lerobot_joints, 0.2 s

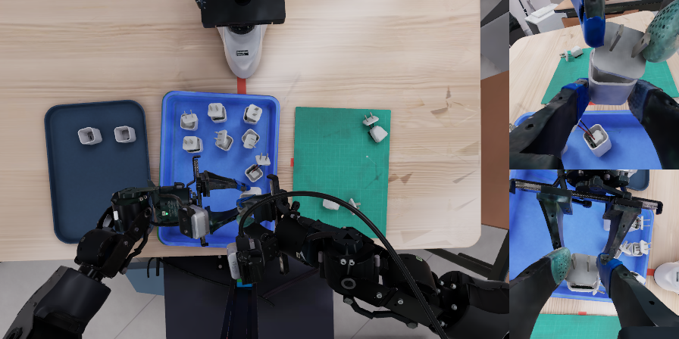R joints 37 52 -70 119 21 26 -32, 217 1 200, 22 65 -72, 92 10 37, 26. L joints -21 -33 56 63 14 -34 -53, 233 -8 153, 5 -99 -14, -97 -1 -26, 31. Camera 298 -14 724, -3 -2 -100, -4 -100 2
{"right_j1.pos": 36.9, "right_j2.pos": 51.8, "right_j3.pos": -69.9, "right_j4.pos": 118.7, "right_j5.pos": 20.6, "right_j6.pos": 26.2, "right_j7.pos": -31.5, "right_grip.pos": 27, "left_j1.pos": -21.3, "left_j2.pos": -33.3, "left_j3.pos": 55.9, "left_j4.pos": 63.3, "left_j5.pos": 13.9, "left_j6.pos": -34.4, "left_j7.pos": -53.4, "left_grip.pos": 33}

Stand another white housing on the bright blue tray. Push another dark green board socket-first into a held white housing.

{"right_j1.pos": 36.9, "right_j2.pos": 51.8, "right_j3.pos": -69.8, "right_j4.pos": 118.8, "right_j5.pos": 20.5, "right_j6.pos": 26.3, "right_j7.pos": -30.9, "right_grip.pos": 28, "left_j1.pos": -21.3, "left_j2.pos": -33.3, "left_j3.pos": 55.9, "left_j4.pos": 63.3, "left_j5.pos": 13.8, "left_j6.pos": -34.4, "left_j7.pos": -53.4, "left_grip.pos": 0}
